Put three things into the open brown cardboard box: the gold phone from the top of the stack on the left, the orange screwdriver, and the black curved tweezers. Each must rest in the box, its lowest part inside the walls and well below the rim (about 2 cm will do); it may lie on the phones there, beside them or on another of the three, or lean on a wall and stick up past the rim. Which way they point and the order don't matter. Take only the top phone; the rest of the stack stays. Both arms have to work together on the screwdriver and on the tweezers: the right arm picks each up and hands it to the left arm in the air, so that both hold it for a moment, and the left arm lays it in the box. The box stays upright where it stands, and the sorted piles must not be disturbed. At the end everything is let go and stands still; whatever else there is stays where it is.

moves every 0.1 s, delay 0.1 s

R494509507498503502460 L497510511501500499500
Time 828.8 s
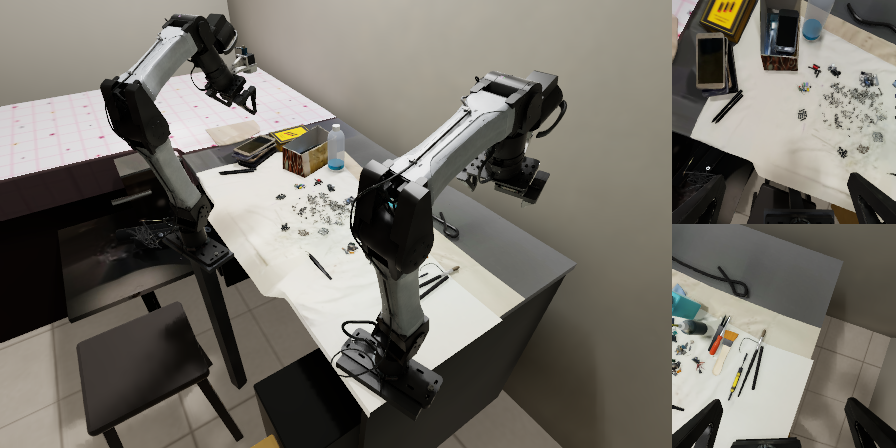C538 R576604407529589536580499440095 L431603512526589538582501442095

R489517515497505504460 L493520522
R480531526495510507460 L488535539503500497500
R478539533494515509470 L488541551506501496500
R478545539493519509479 L489545561509503494500
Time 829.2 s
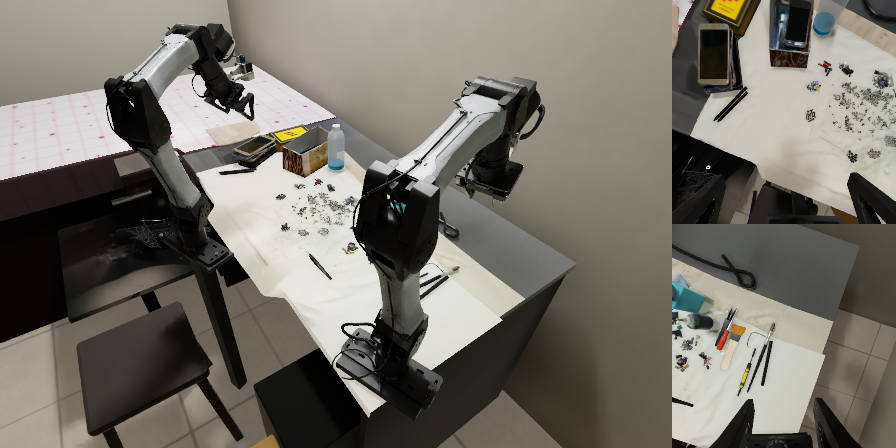C538 R570610412523592531579501439039 L427612518524590537584500445095

R479546541493523509494 L492545567511504494500
R479546543493525509500 L492544570512505493500
R478546543494526509500 L491543572513505493500
R477548542494525509500 L490542573514505493500
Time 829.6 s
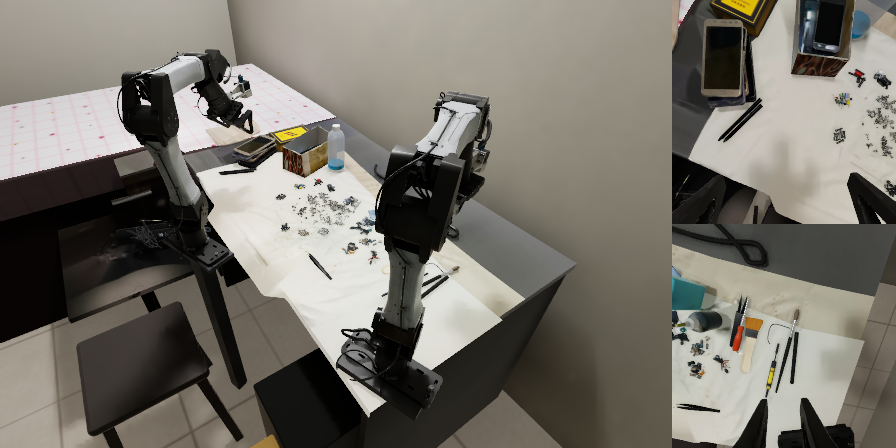C538 R560626425515598517569502428026 L421630535527588540584499446095

R476550541493525509500 L489543574514504493500
R478554538495521507500 L488540575514504493500
R479557537497518506500 L487539576514504493500
R484551531501512503500 L488530568513504494500
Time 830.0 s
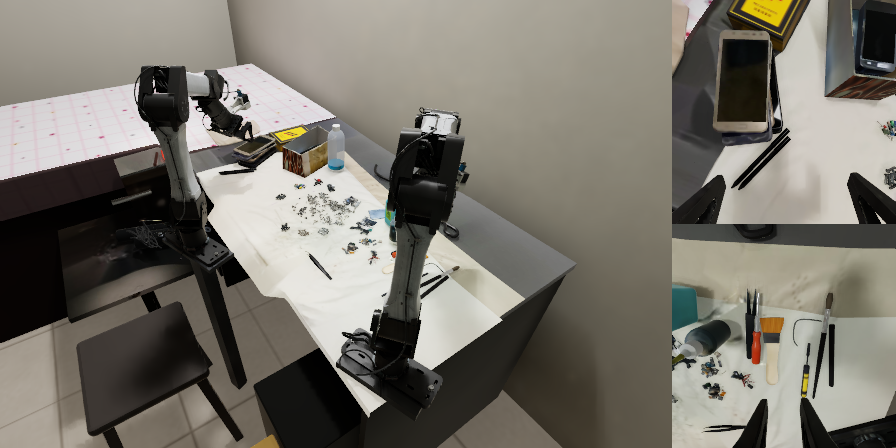C538 R551644436507600503554499416026 L415648555531584544584498446095

R488546526502508502500 L490517563513504495500
R493533519503505500500 L495501550513504496500
R496523515503503500500 L498495538512503496500
R497513510503502500500 L500494523508503497500
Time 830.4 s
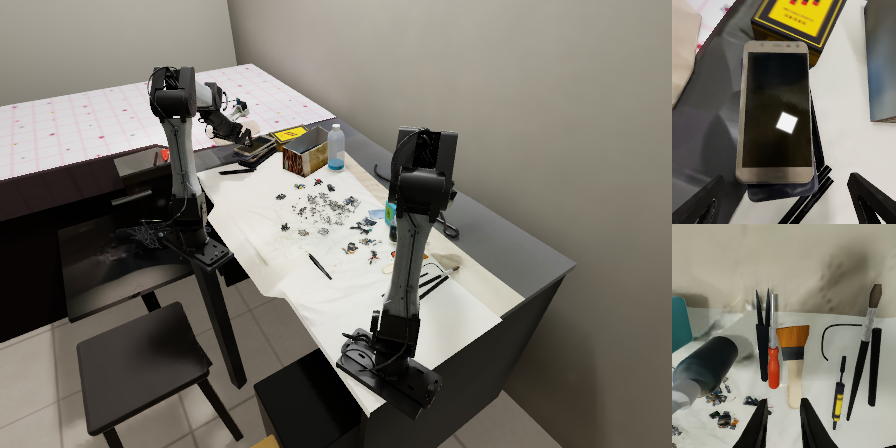C538 R548658443506600503547500412026 L411658572534579550584499445095

R498507507 L501495514505502497500
R498505503 L501495510504502497500
R497505502 L501495508503502498500
R497505500 L500496507503502498500
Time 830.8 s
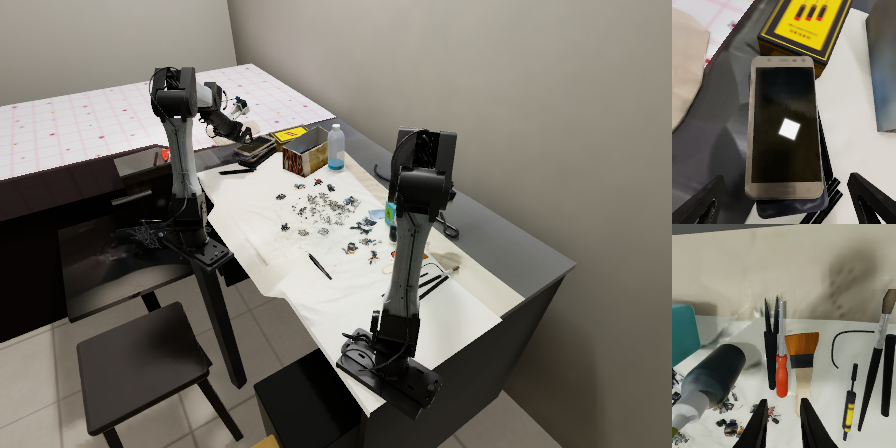C538 R548659444506600505546502411026 L412658574535578552583500444095

R497505500 L500496507502502498500
R497504499 L500498505
R498503499 L501499503
R499502499
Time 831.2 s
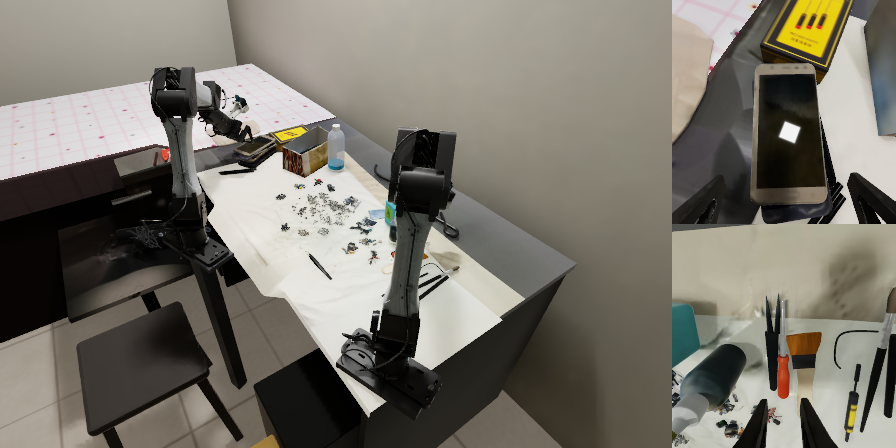C538 R547660445506600505546501411026 L411657575537576553582500443095

hold
hold
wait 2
R500510500 L501508501
R499520501 L501516501500499500500
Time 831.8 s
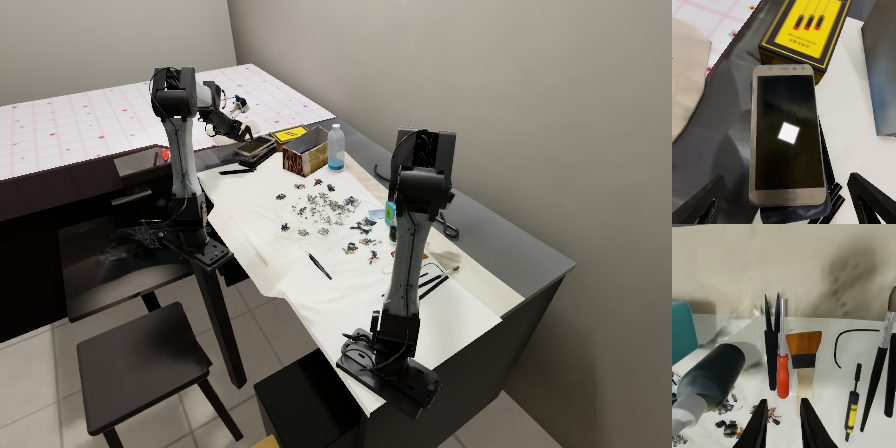C538 R547660444506600504546501411026 L412657575537576553582499443095

R499526501 L501521500
R499524503 L502523498
R500518506 L502521496
R501513507503500499500 L502518496
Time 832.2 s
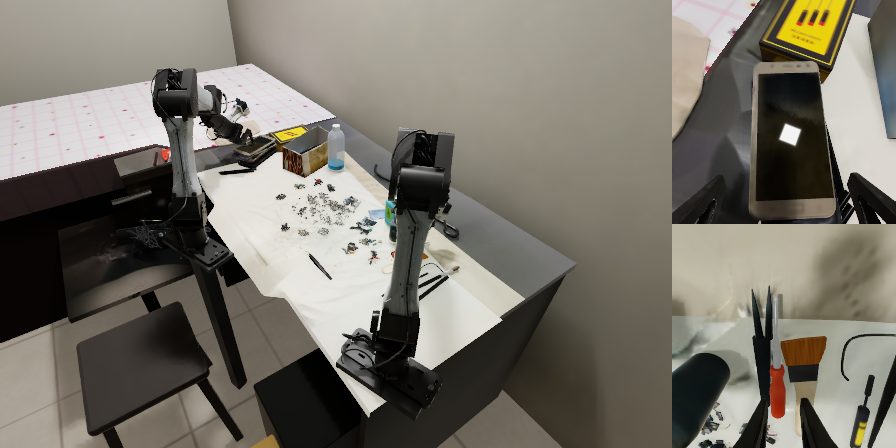C538 R547668443505600502546499411026 L412661577537575554582500443095

R501510506 L502515496
R501508505 L502515495
R501508503 L502516494
R500508503 L502517493
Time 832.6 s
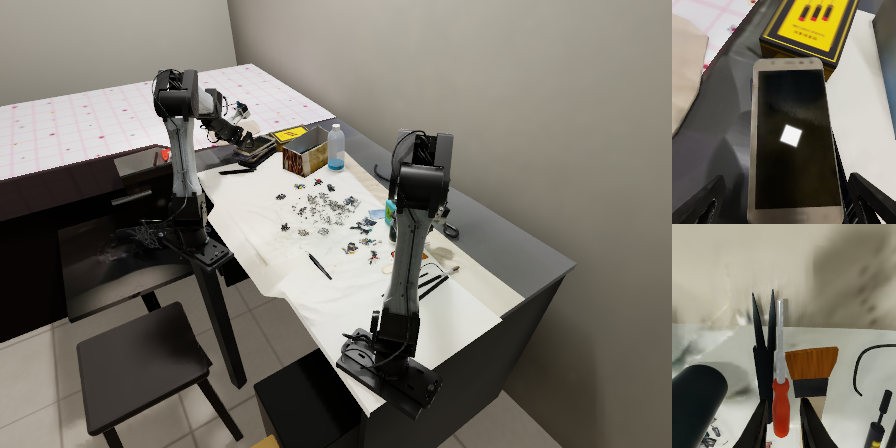C538 R546672444505600503546500411026 L412663577537575555582501443095

R500507502 L502516493497498500500
R500506502 L502515494
R501505502 L501514494497498500500
R501503502 L501513494497498500500
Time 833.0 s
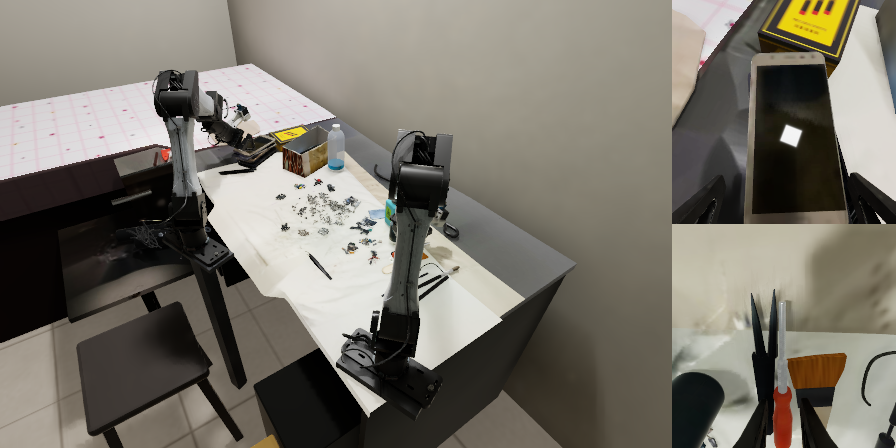C538 R546674444506600503546501411026 L412665577537575555582501443095

R501502502 L501512493497498500500
R501501501 L501511492497499500500
L500510493497498500500
L501510493497499500500
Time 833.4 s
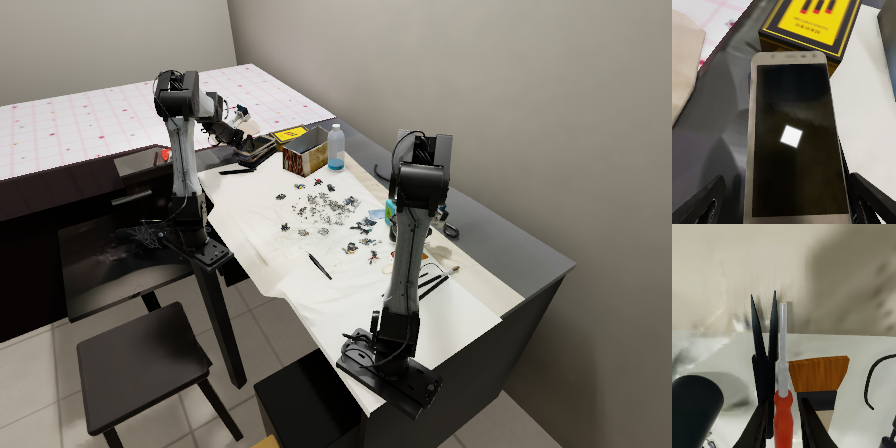C538 R546675444506600504546501411026 L412665577537574555582501443095

L502510492497499500500
L501509493497499500500
L500505496
hold
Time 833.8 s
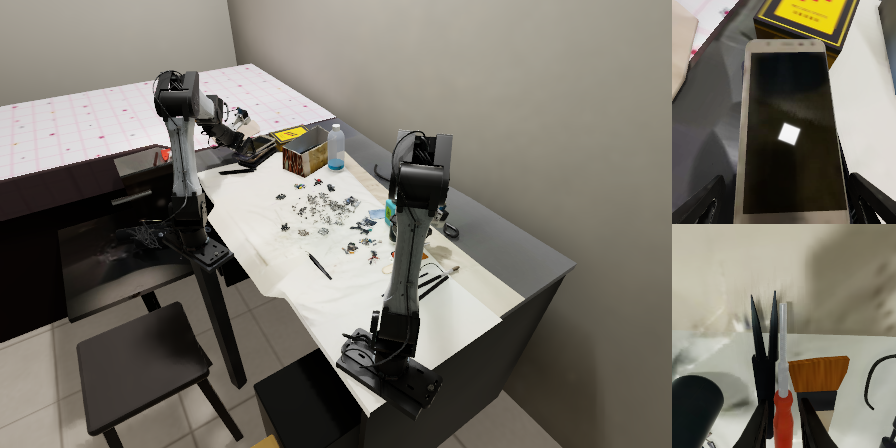C538 R546675444506600504546501411026 L412668576537576554583499444095

hold
hold
R501500501500500500474 L500500500500500501460
R501500501500500500474 L500500500500500501460
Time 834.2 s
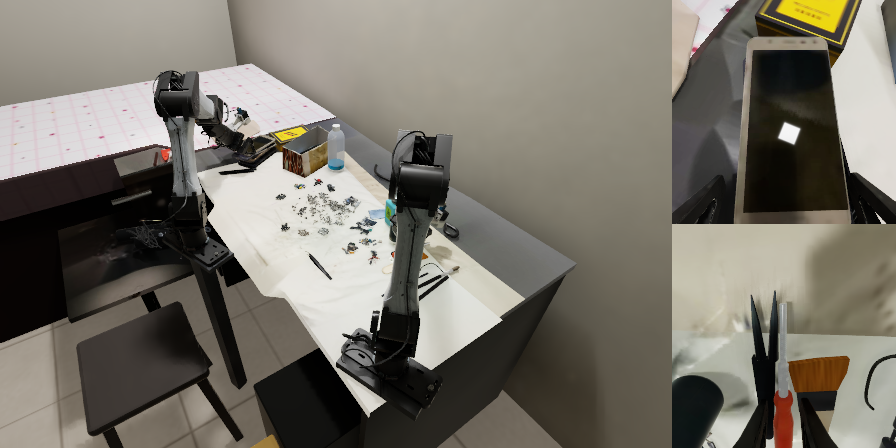C538 R547675444507600503546500411014 L411668576537576554583499444079

R500500503501500500487 L500500500500500500460
R500500503501500500487 L500500500500500500460
R500500502501500501487 L500500500500500500460
hold
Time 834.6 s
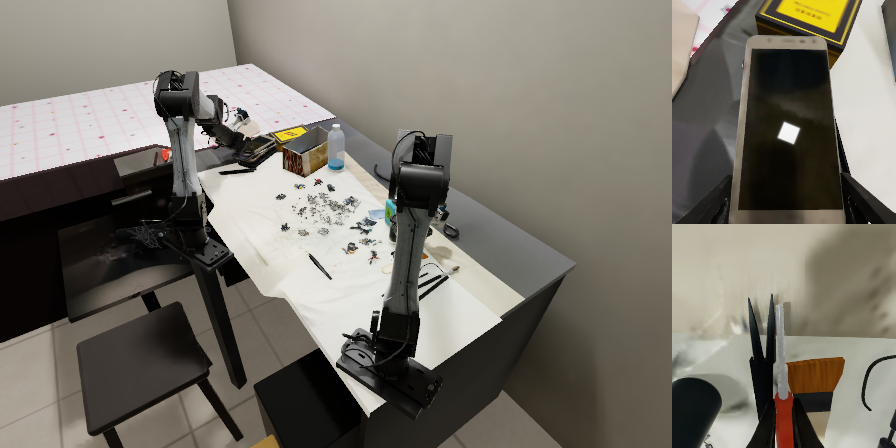C538 R547675444507600504546500411014 L411668576537576554583499444080

hold
R499483499 L500492500
R498466497 L500484500
R498445495508497507490 L500472500
R498426491516495512490 L500460500
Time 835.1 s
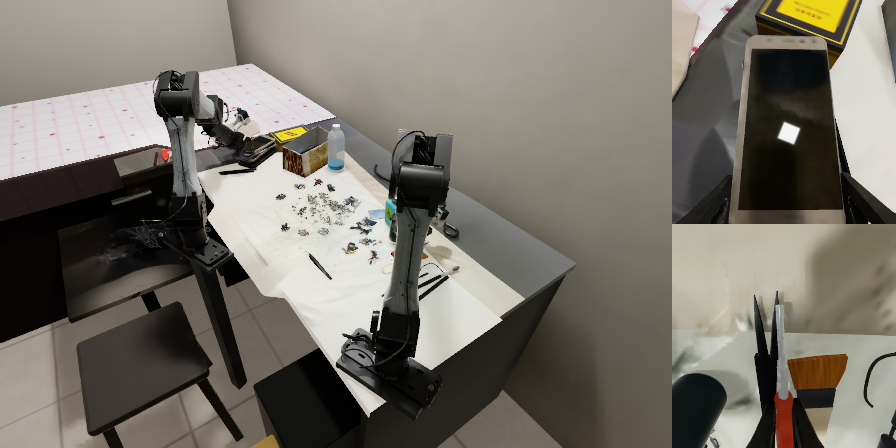C538 R546673445505600504546502411014 L411668576537576553583499444080

R498415487522493516490 L500441500
R499417484524491519490 L501424501
R492429485522488520490 L509408502506501500490
R484437489522486522490 L518401501507501500490
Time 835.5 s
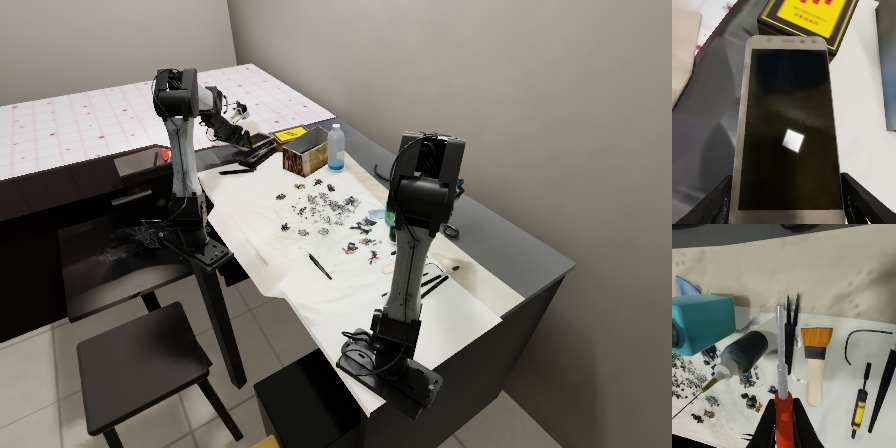C538 R548650444491596528546529416014 L411660575535580549584497445080

R474445506524485522490 L543417491506502500490
R467448519526486522490 L563436482504503500490
R459456534528487521490 L577455475503503500490
R456460545530488520490 L579463477503501500490
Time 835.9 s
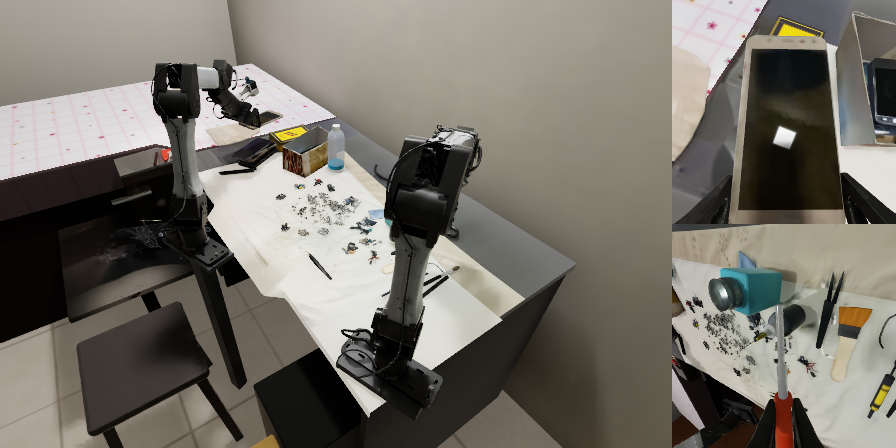C538 R543639445468584543544554428014 L425641573535579550581501442080

R457464549530490519490 L567472484505499500490
R457469548528490519490 L556479490507497499490
R464473544525492518490 L545489496508496498490
R469473542524493517490 L539499500509495498490
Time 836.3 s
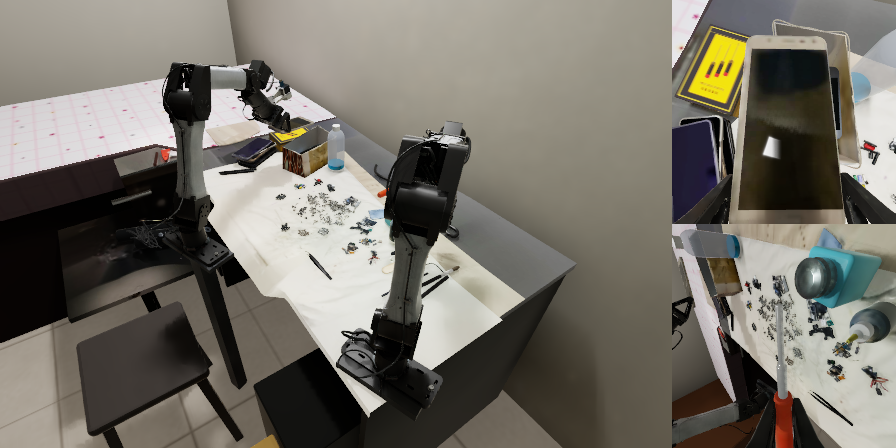C538 R530633460448562559537578450014 L453642563536582545577502436080

R472472538522494515490 L532503504509496498490
R474471536522494514490 L528502508509496497490
R475471533521494513490 L522497512509497496490
R476471531521494512490 L516494512508497496490
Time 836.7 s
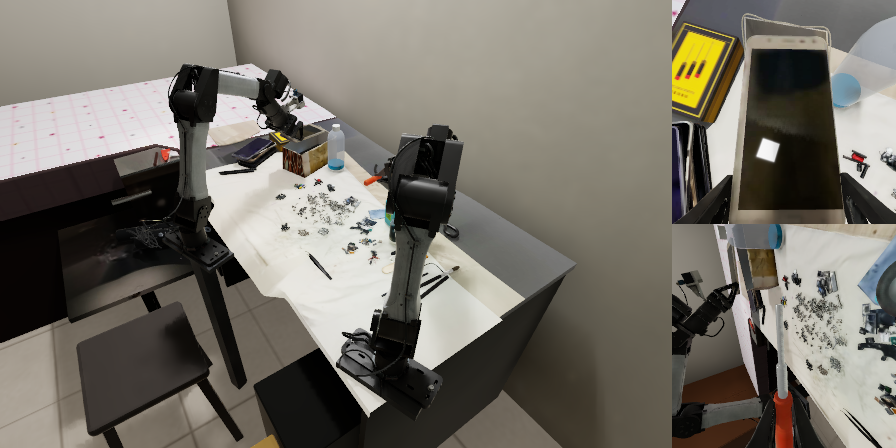C538 R523631471438544565527590465014 L462648560533582547578504437080

R478471529520494511490 L510492514505497498490
R478471527520495511490 L507492514503498500490
R479471526519495510490 L507494515499498502490
R479471524519495510490 L507493514496498504490
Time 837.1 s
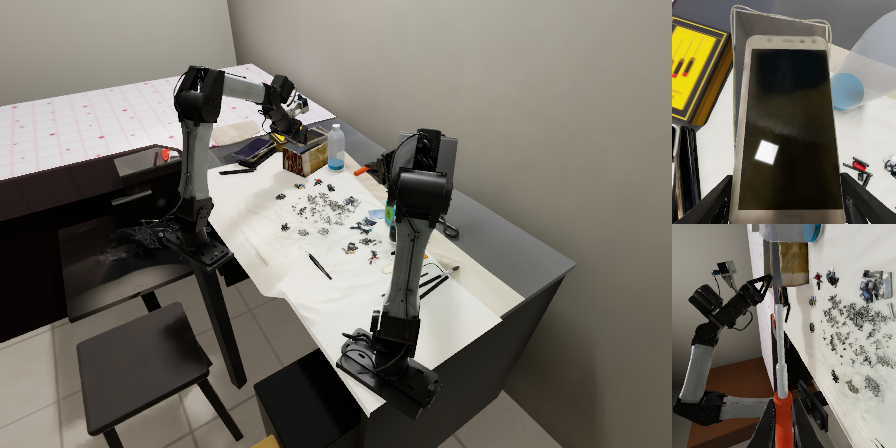C538 R516630480432528568517596477014 L463652562530584546579505438080

R480470524519495509490 L506493513494498505490
R481469524520495509490 L505497509493499506490
R483469521519496508490 L502499505492499506490
R485466519518496507490 L501500502493499506490
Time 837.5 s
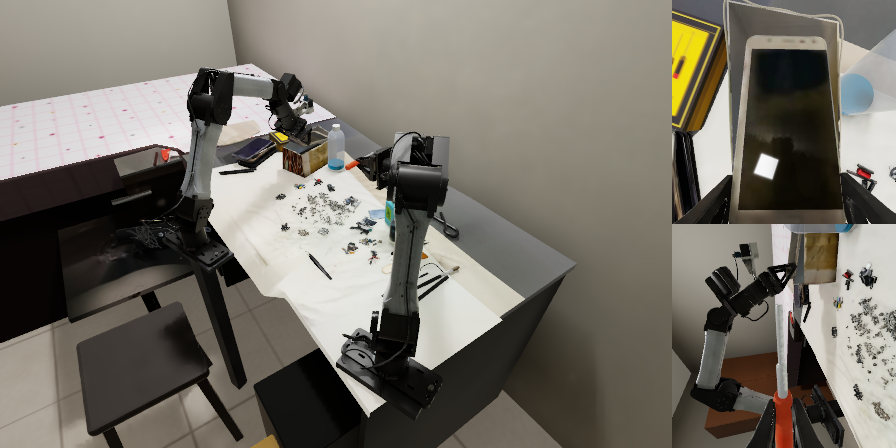C538 R511630486428516567509599486014 L465654565526588540579505438080

R489463514517497505490 L500497501495499505490
R493462510516498503490 L500493501497499503490
R496467505513499501490 L500489502
R497472503510499500490 L501487503
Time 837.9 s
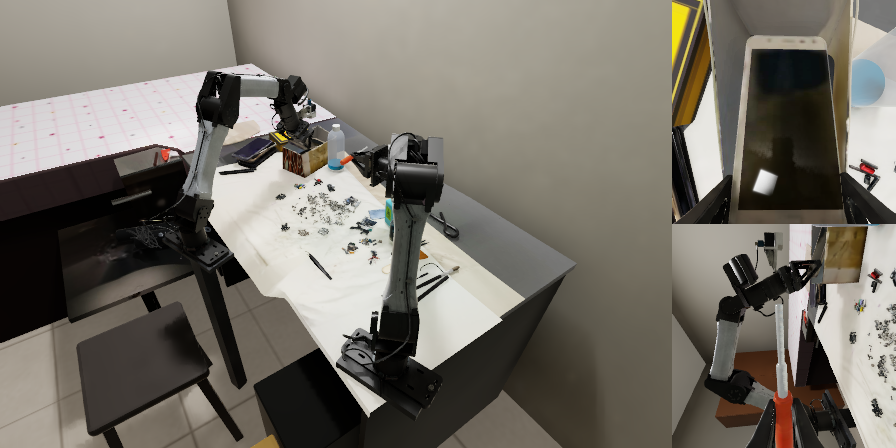C538 R508627490426506567503600494014 L465657564520592533578505438080

R498476503509499499490 L501488503
R498478502508499499490 L501488504
R498480502507499499490 L501489504
R498481502507499499490 L502490504
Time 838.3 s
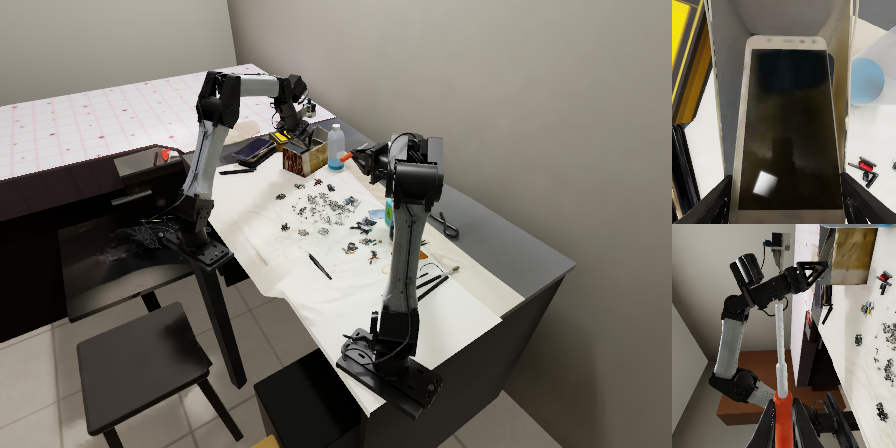C538 R508626490426504567502600497014 L465656564520593532579505438080

R498483502506499499490 L502492504
R498487500504499499490 L501495503
R499493499 L501497502
R500496499 L500498501
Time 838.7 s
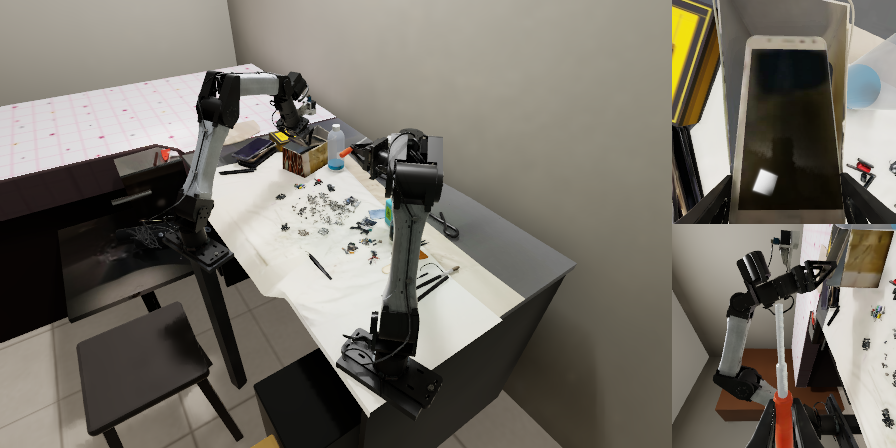C538 R507622491425501566503600501014 L465654565520592534579505439080

R500496499
R500496499
R500496499
R500496499
R500496499
R500497499
R500497500
hold
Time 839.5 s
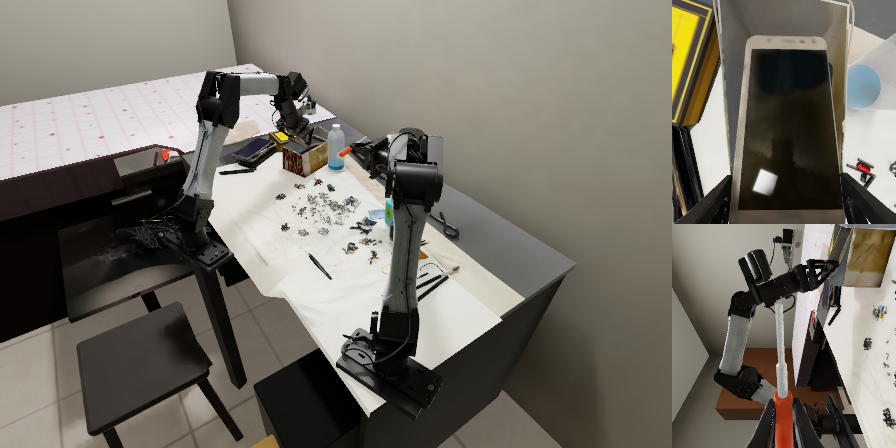C538 R507621491425501566503600502014 L465654565520592534579505439080

hold
hold
hold
hold
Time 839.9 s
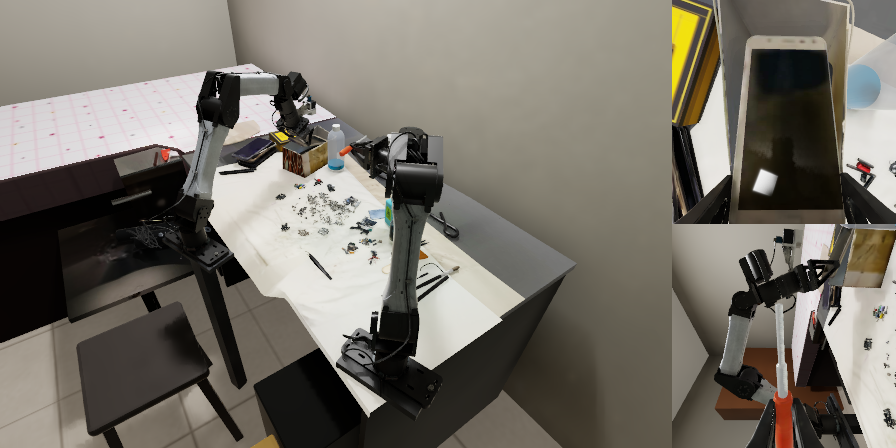C538 R507621491425501566504600502014 L465654565520592534579505439080

hold
L501501500
L501503500
L500506500
L499509500
L499512498
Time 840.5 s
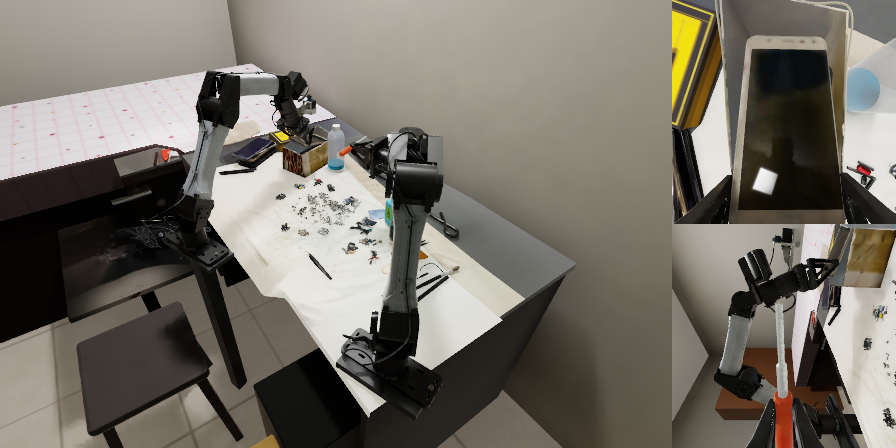C538 R507621491425501566504600502014 L466654566521591535579505439080

L499510497
L499508498
L498506498
L498506498
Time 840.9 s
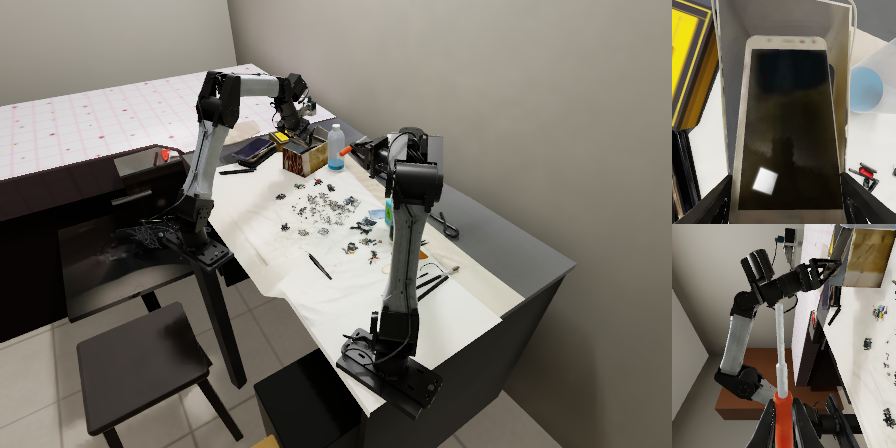C538 R507621491425501566504600502014 L466655566521591535579505439080

L499506497
L498506497
L498505497
L499503499
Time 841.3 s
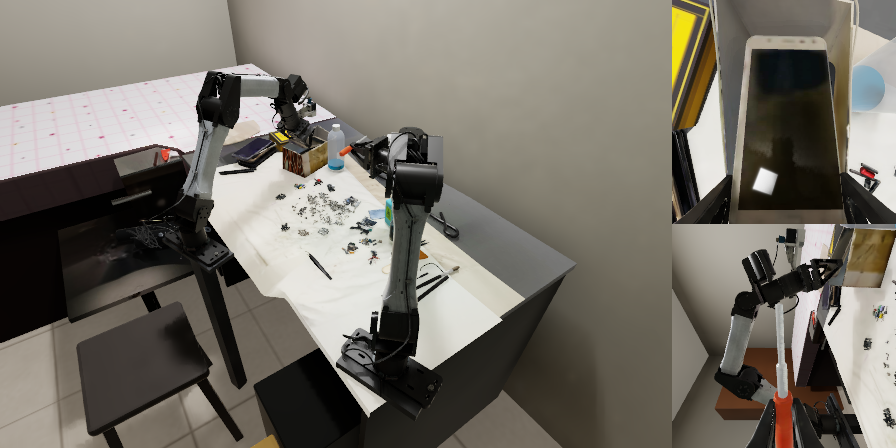C538 R507621491425501566504600502014 L465657565521592534579505439080

hold
hold
hold
L500500500500500500514
L500500500500500500509
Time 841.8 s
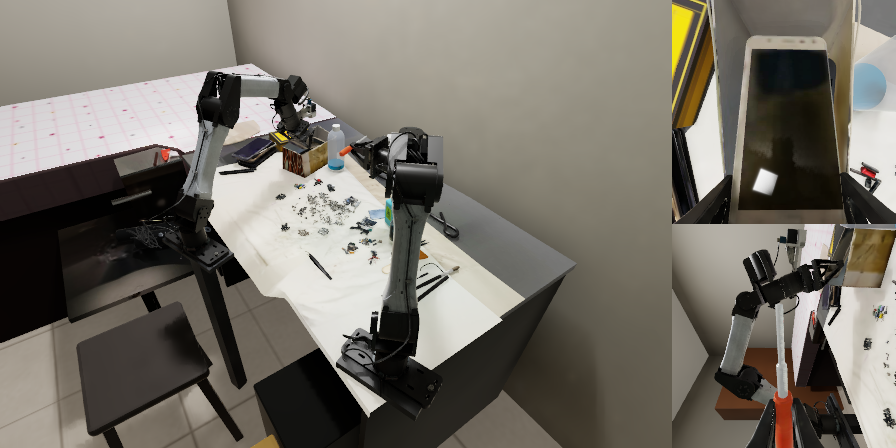C538 R507621491425501566504600502014 L465657565521592534579505439080

L500500499500500500507
L498501497
L498502496
L497502496
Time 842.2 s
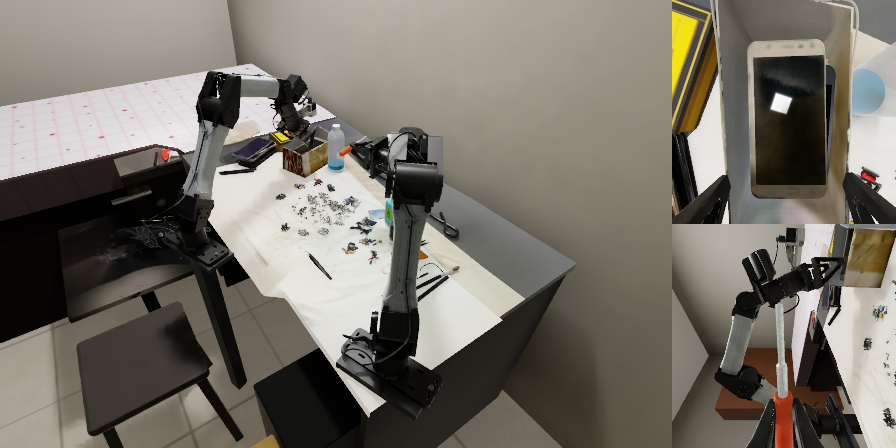C538 R507621491425501566504600502014 L466656566522591536579505439088

L498502496
L498502496
L498502496
L496486491
L495469486
L500455476496499493500
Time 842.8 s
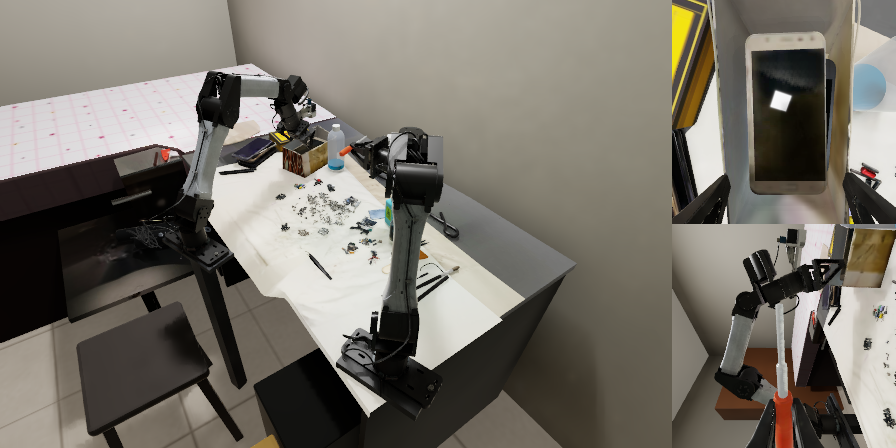C538 R507621491425501566504600502014 L465656565520592534579505439088

L506445470494498486500
L515447463491498478500
L521455458487498474500
L524466453484498471500
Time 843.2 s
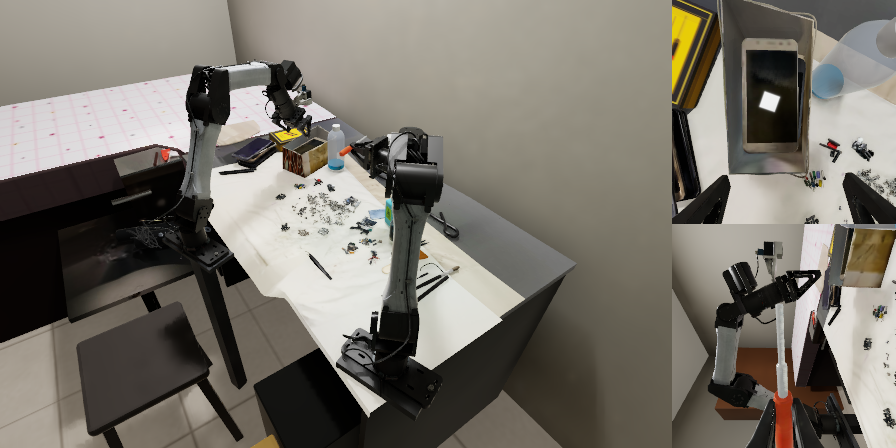C538 R507621491425501566504600502014 L466641556530590530580493440088

L526476450481498471500
L527479450481498470500
L530475453483497468500
L532473453485497467500
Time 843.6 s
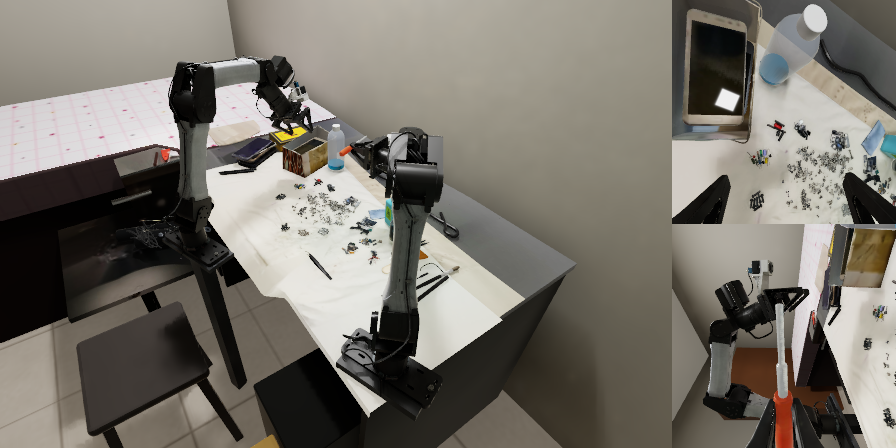C538 R507621491425501566504600502014 L470635540551584517577463448088

L532471454486498466500
L531473457487498466500
L529475459488498467500
L526477463489498469500
